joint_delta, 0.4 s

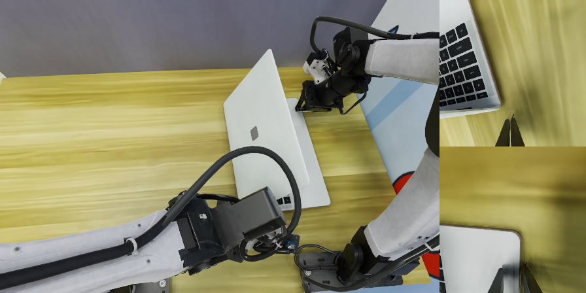R joints -5 112 69 -36 -16 -6, 392 -216 19, 23 27 -94, 7 -96 -26, 18. L joints -72 74 33 -27 -6 36, 98 -18 46, 22 -34 -91, -92 24 -31, 0. Camera 7 48 590, 44 -6 -90, -7 -100 3

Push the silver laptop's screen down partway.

R491494502486499491499 L498498502499500499500
